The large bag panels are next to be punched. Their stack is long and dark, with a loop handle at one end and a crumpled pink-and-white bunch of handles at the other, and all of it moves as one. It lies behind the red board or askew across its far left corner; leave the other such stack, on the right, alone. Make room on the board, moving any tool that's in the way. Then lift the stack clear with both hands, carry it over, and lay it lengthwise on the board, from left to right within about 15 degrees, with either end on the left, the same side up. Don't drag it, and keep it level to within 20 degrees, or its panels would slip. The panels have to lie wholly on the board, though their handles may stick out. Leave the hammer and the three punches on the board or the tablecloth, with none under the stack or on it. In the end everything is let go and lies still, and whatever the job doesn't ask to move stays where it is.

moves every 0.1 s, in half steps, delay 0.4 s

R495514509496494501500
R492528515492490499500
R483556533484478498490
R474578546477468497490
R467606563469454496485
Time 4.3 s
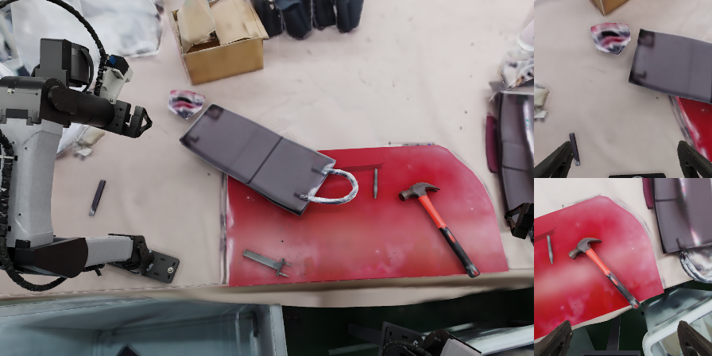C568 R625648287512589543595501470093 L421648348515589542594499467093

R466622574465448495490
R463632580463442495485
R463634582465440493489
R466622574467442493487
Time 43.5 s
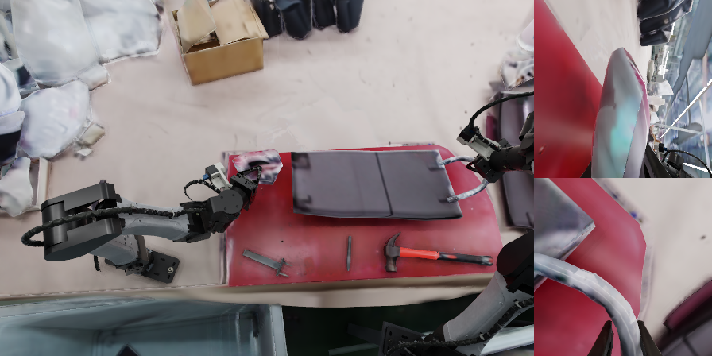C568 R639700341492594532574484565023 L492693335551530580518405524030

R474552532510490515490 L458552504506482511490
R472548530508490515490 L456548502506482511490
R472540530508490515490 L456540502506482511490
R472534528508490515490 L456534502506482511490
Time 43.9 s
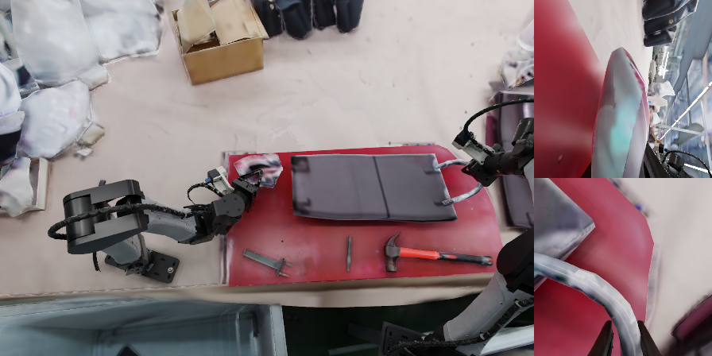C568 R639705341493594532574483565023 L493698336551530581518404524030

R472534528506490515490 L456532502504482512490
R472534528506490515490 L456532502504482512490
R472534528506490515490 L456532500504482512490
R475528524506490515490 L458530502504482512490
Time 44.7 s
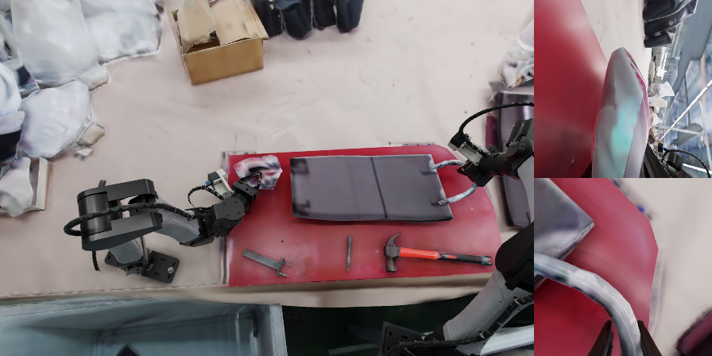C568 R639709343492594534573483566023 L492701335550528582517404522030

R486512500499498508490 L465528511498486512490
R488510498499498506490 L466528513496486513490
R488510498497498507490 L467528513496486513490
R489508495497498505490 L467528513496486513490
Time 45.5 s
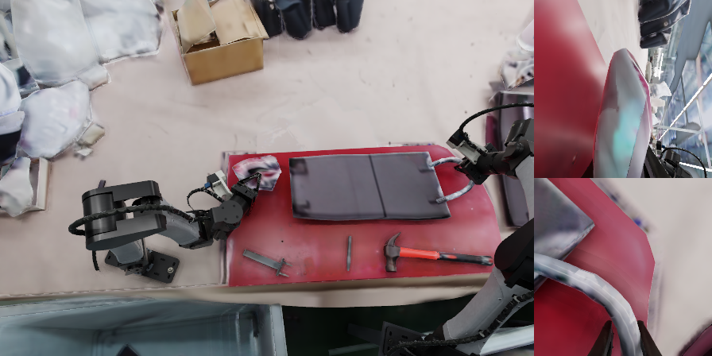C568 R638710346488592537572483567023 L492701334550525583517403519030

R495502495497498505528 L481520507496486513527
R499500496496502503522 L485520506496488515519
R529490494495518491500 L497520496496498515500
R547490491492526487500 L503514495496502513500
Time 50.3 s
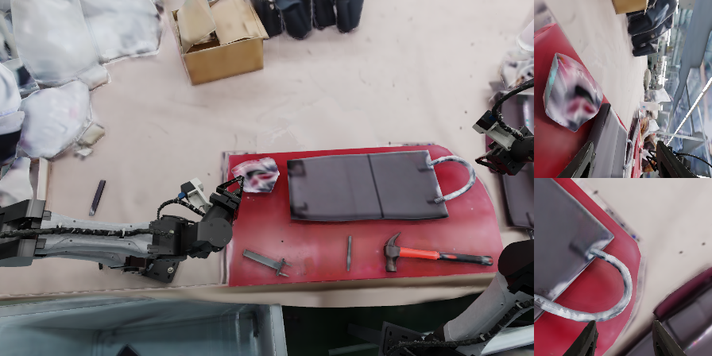C568 R635679339485592536571485569050 L481677321543529586520405522056

R500494500
R500494500
R500494500
R500494500
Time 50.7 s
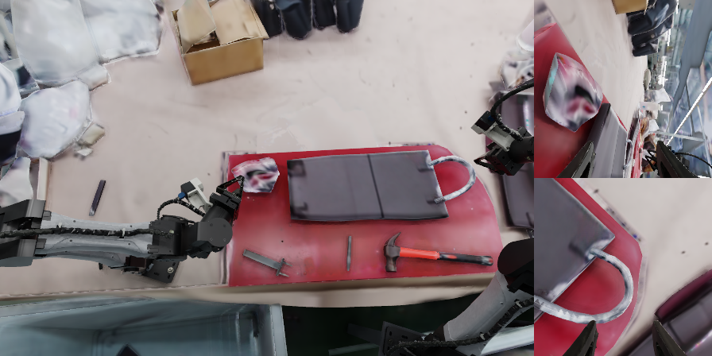C568 R635680339484592535571486569050 L481677321543529586520405522056

R500494500
R500494500
R500494500
R500494500
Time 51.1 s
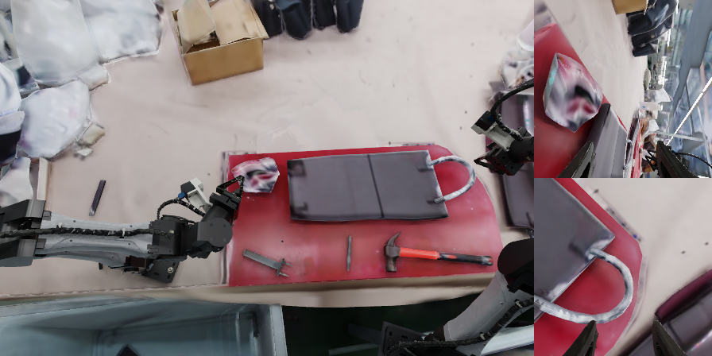C568 R635680339484592535571486569050 L481677321543529586520405522056

R500494500
R500496500
R500494500
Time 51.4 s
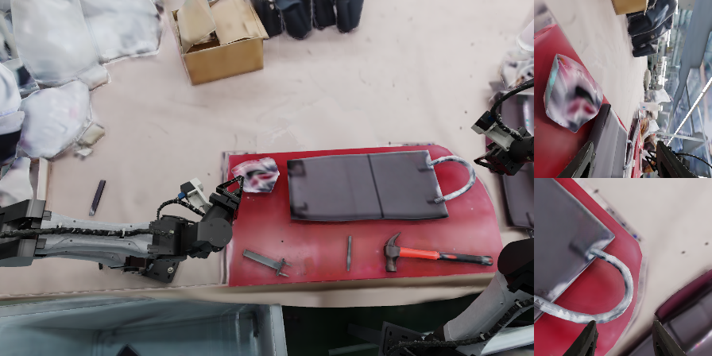C568 R635680339484592535571486569050 L481678321542529586520405522056

done
